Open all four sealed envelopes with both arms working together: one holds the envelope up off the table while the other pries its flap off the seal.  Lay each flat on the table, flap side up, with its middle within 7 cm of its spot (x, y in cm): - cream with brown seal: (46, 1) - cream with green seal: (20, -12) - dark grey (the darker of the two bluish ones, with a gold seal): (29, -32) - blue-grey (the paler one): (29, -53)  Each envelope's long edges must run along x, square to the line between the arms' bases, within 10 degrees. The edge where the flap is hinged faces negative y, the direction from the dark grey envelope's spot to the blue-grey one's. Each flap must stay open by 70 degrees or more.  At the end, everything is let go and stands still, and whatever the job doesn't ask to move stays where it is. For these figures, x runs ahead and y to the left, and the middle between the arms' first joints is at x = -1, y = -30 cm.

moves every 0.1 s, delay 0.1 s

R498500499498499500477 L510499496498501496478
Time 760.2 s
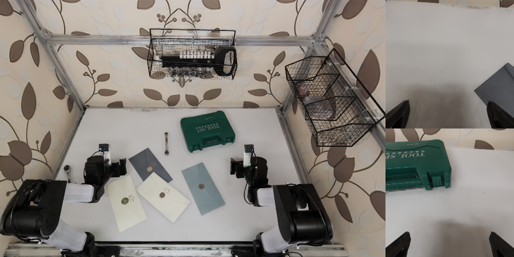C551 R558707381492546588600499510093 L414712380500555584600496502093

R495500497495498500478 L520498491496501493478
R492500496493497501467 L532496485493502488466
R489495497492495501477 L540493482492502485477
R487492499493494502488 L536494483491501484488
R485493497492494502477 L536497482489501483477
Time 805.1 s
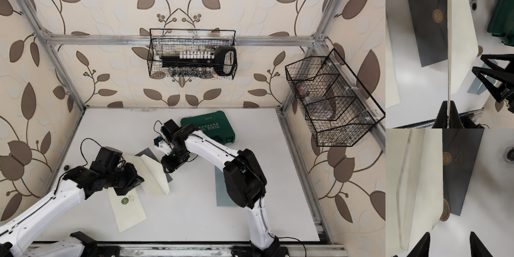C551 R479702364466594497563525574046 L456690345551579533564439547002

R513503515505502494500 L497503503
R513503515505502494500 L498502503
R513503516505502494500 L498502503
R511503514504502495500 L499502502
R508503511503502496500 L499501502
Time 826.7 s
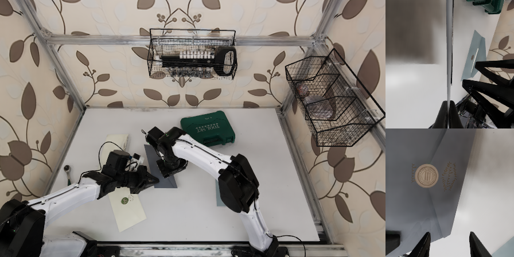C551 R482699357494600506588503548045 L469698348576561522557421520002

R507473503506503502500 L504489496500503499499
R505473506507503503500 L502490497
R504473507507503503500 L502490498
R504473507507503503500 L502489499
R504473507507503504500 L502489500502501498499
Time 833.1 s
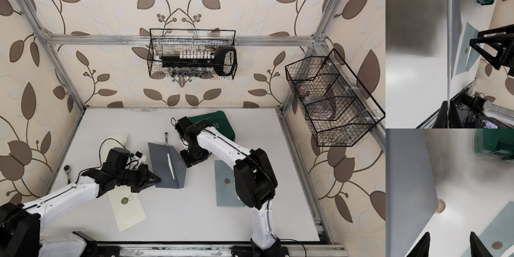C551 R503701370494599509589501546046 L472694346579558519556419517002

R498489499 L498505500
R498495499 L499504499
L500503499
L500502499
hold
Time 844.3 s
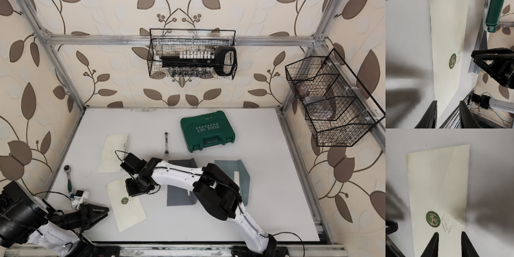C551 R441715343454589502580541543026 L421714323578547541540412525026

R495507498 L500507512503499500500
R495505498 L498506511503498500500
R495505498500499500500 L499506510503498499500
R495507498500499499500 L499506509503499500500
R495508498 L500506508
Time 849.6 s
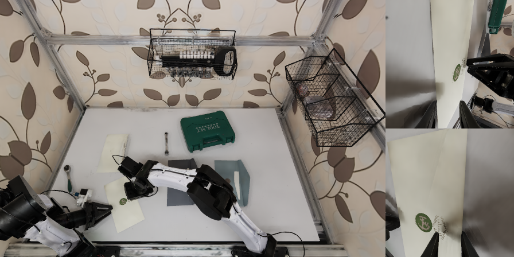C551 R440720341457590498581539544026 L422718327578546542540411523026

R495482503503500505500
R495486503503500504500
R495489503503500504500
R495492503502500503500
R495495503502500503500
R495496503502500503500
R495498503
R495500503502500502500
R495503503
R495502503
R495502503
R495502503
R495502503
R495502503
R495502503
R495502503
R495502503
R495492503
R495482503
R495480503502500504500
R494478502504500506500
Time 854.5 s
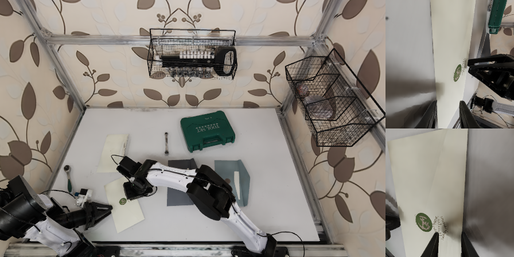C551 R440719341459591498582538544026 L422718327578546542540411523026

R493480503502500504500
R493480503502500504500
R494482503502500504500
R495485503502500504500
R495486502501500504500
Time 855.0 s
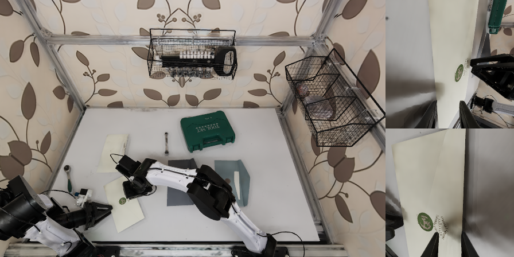C551 R440718341459591499582537544026 L422718327578546542540411523026

R495486502501500504500
R495487502501500504500
R495488502501500504500
R496488501501500503500
R496489501501500503500
R496491501
R498496500
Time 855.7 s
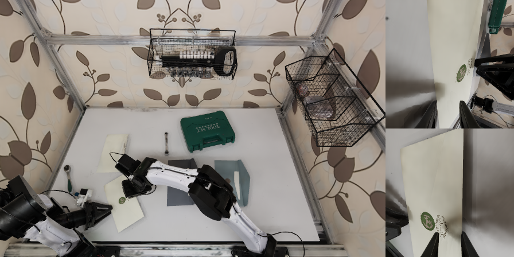C551 R439715342457590500581539544026 L422718327578546542540411523026

hold
R501504499
R501505498
R501505498
R501505498
R501505498
R501505498
R501505499
R501505499
R497501499498499503500 L498496499
R492496500496498506500 L496491498500499500500
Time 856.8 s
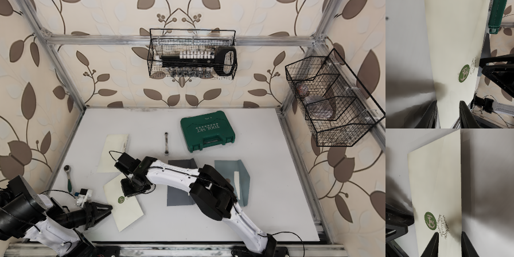C551 R438713342456590500580540544026 L422718327578547542540411523026

R485497501494497511500 L491484496500498499500
R482499503493497513500 L489477494500496498500
R489503508496499509500 L495477494500496496500
R497511509497501504500 L498477492499497494500
R504518510498502500500 L499479492498498492500
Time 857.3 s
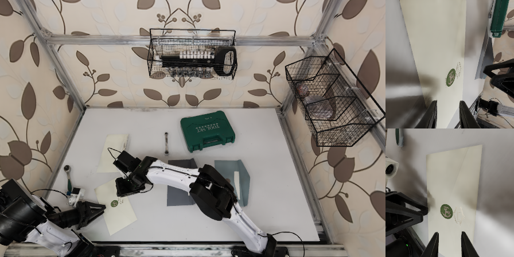C551 R430708339442581491570555546026 L415716326574551544546414523026

R509523511498503498500 L496480493498497492500
R511526511498503497500 L497482495499497492500
R512525511499503496500 L503484494499498491500
R511521511499503495500 L506488495499498491500
R511520511500503495500 L507492497499497491500
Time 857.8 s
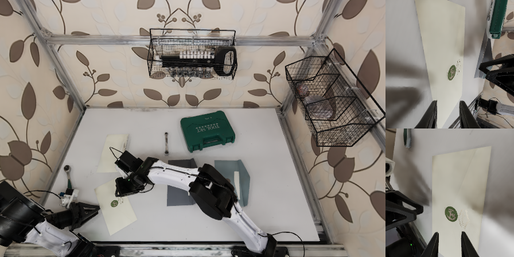C551 R429709339438577489566560545026 L411714325573552545546415524026

R512520511500504494500 L506495498499496491500
R512520511500504494500 L505496499499496492500
R511520510500504494500 L505496500500496493500
R509518507500503495500 L505494501500497494500
R506513503500502496500 L506492501500497493500
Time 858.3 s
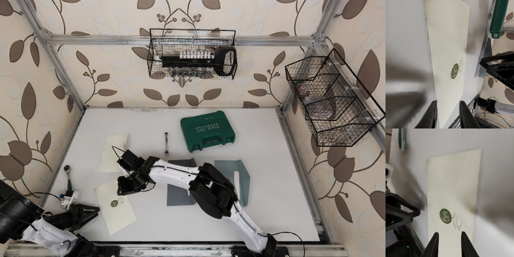C551 R430712341439578490568559544026 L411716324574551544544414525026

R503506500 L507491500500497493500
L507491500500497493500
L506490501500497493500
R500498499 L506491501500497493500
R500498499 L506491501500497494500
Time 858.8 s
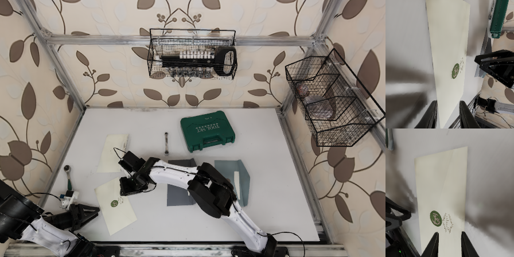C551 R432714342441580491570557543026 L411715324574550544544414525026

L505493501501497495500
L503495501501498497500
L502497500
hold
hold
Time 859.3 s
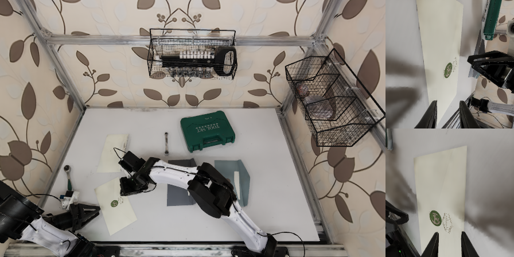C551 R432715342441580491571557543026 L412713324576546547538411526026

R500498500
R499498500
R499498500
R499498500
R499498500
R499498500
hold
hold
R499498500
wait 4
R497498497501499501500 L500502500
R493498494501498501500 L500503499
R492498494 L500507498
R491497493501497501500 L500511498
R492503493 L500514497
R494509494500498499500 L501515497
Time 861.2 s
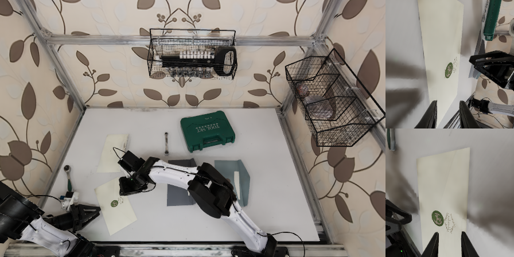C551 R431713342440580491570557543026 L412714324575546548538411525026

R496512494 L500512498
R496514495 L499509498
R496515495499498498500 L499508498
R496515496 L500507498
R495515496 L500507498
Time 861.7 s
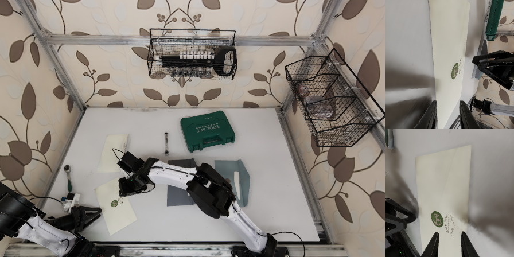C551 R431716342441580490570557543026 L412717323575546548539411525026

R496514495 L501506498
R496513495499498498500 L500506498
R495511496 L501505498
R495510495 L501504498
R497508495 L501504498
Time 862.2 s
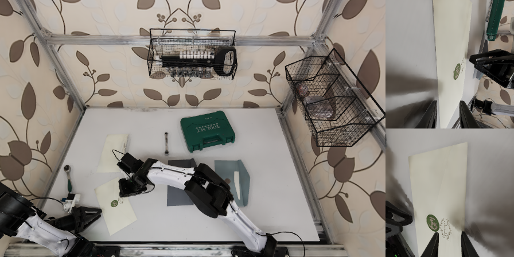C551 R430718342442581490571556543026 L412718323575546548539411525026

R498508494 L501503498
R497507494 L501503498
R497507495 L500502499
R497507495
R499505496
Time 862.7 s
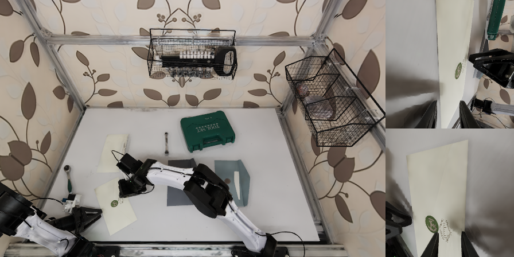C551 R430719341443581489571556543026 L413718323575546547538411525026

R500503497
R500503498
R500503498
R500503498
R501503498
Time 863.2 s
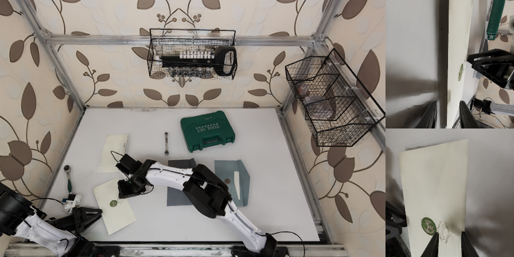C551 R429719341443581489571556544026 L413718323575546547538411525026

R501503499
R501503499
R501502499
R501502499
R501502499
R501502499
R501502499
R501502499
R501502499
R501502499
R501502499
R501502499
R501502499 L504501503
R501502499 L509500506
R501502499 L513500509
R501502499 L514500511
R501502499 L511499513
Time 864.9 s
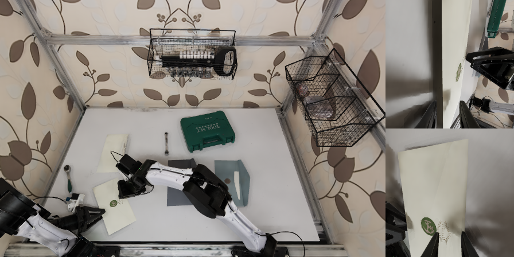C551 R429719341443581489571556544026 L416718323577546545538411526026

R501502499 L508498514501497501500
R501502499 L503494511501497501490
R501502499 L499489509501496501490
R506495502501501498500 L499484507502496500487
R512488505502502496500 L502481506501497498492
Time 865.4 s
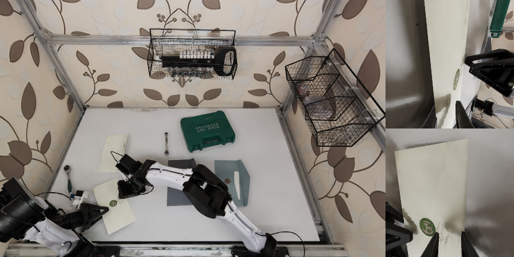C551 R429719341443581489571556544026 L418718326575549544542413526015

R516484504503503494500 L506479505500498496487
R519479504503503492500 L507478505500498495491
R517472501504503492500 L507481505501498496500
R515465500505504492500 L503488504
R512457497506504492520 L502486501499500500500
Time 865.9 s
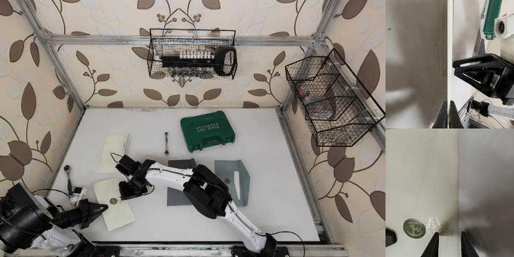C551 R433720339449585488575551543025 L420713327575547546540412525002

R509449494507505494520 L500482499499501500500
R507438490508505495511 L500471495499503501499
R505428489508506497500 L500464492498505501499
R500429498508506502500 L503469492499504499499
R501424497508506503500 L506465489498505499499
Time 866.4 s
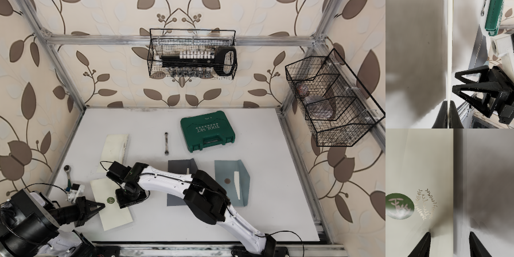C551 R436715330463592490581537545045 L418707327574553542547415524002

R506423494508507502500 L509461485497506499499
R513417488508507500500 L514450483497508502499
R512428491507506502500 L513459487498506500499
R518424489507506502500 L521457484497507499499
R526433495507507501500 L529466487495507498499
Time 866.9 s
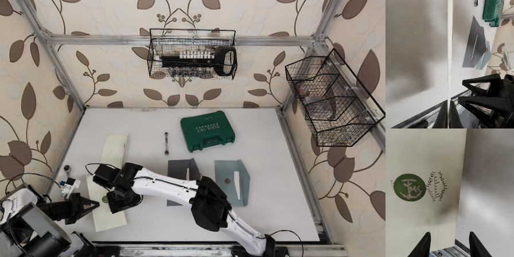C551 R437700322468595494584531545045 L418695323573559535555419522002

R533439497508508500500 L535468491496507500499
R533448500508507500500 L535477495496504499499
R532458503508507499500 L530485500496500497499
R528469507508507499500 L525491507496498497499
R527477509508507498500 L523494512498497497499
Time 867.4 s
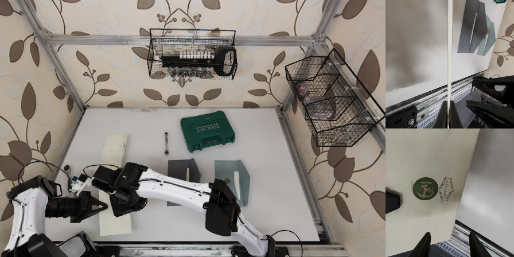C551 R446690317475597499587523543045 L429689319573565521562424517002

R526479511508506498500 L522497515500497497499
R523477513508506500500 L522498517500497497499
R523476516509506501500 L524500519500498497499
R525478518509506500500 L525501522501499498499
R523478522509506501500 L523502524501499499499
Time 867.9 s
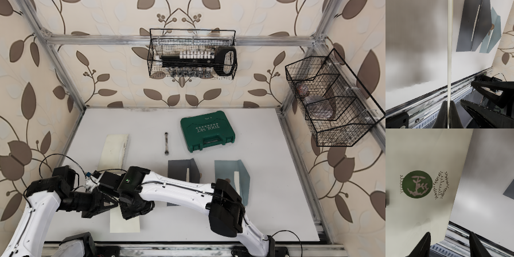C551 R455694317486599503590512542045 L437691322572568514566426516002

R520478525508506503500 L519501525502499499499
R517477525508505504500 L515500524502498499499
R513475526508505505500 L513499521502499499499
R508473524508504506500 L510497516503499499499
R506472522508503506500 L508494515504499499499
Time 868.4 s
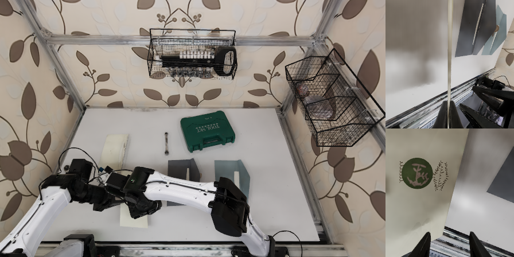C551 R461697320492600505592505540045 L443694327570570510568429518002

R507472521507503505500 L508492514505500498499
R507472522507503505500 L509492514504501498499
R508473523507504504500 L509490515504502498499
R508474523507504504500 L509489516505502498499
R507474521507503504500 L508488515506501498499
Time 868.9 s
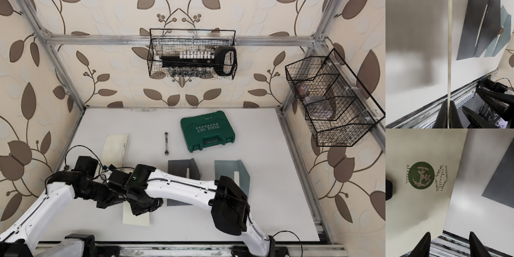C551 R462697322493599507592504539045 L445696330569572508570431518002

R505473518507503505500 L507488512506501497499
R505473516507503505500 L506487509505500497499
R504473515506503505500 L506487508505500497499
R504473515506503505500 L506487508505500496499
R504473515506503505500 L506488507505500496499
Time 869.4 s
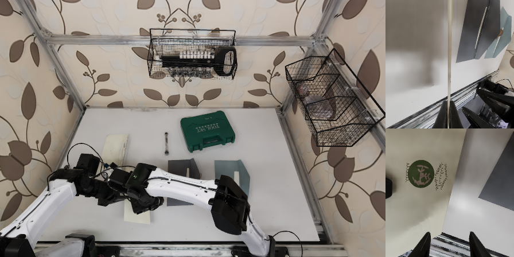C551 R463697324494599509592502539045 L445696332568572508571431518002

R503474513505502505500 L505488506505500496499
R501477510504502505500 L505490504504501497499
R499485505503500504500 L504493501503501497499
R499496501 L503496500
R499504499
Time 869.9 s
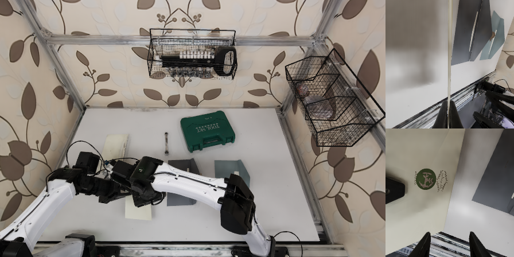C551 R464689328489598514593505537045 L446693334570571512569429514002

R499506499
R500506499
R500505499 L499502499
R500505499 L499502499
R500505499 L499502499
R500505499 L499502499
R500505499 L499502499
R500505500 L500502499
R500504500 L500502499
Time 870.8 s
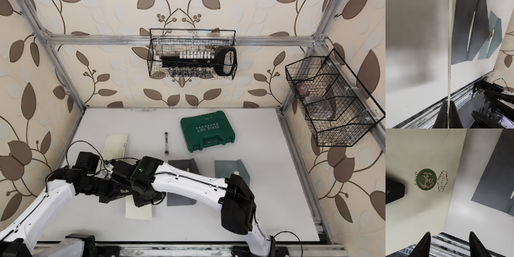C551 R464689328489598514593505537045 L447693334571570512568428514002

R499503500 L500502499
R499503499
R499503499
R500503500
R500503500
R500502500
hold
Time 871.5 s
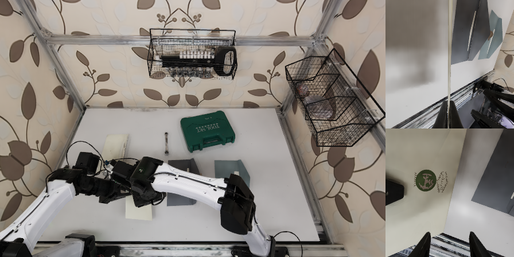C551 R464690328489598514593505537045 L447693333571570512568428514002

hold
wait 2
R494511499
R489522498
R485528498
R483527497
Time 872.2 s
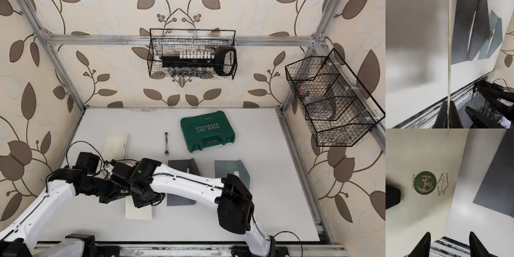C551 R463694328490599513593504537045 L447693333571570512568428514002

R484519496
R486513495
R493510497
R496512499 L501498500
R499514500 L502497500
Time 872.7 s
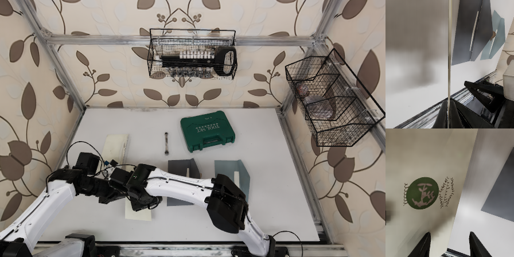C551 R461702328491599513593503537045 L446694333569571512570430514002

R501512502 L503495501
R505510503 L504492501500500496499
R510510504 L506490500500501495499
R514508504 L506490500500501494499
R518507506 L506490500500501494499
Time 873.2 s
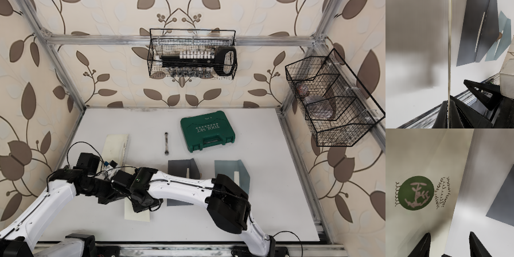C551 R460705328486598514592508538045 L445696333567574512572432515002

R522502508499501496500 L506490500500501495499
R527499510500501495500 L506491499500501495499
R532499513500501494500 L504493499500501496499
R536500515500502494500 L502496498
R537505516500502493500 L500499498
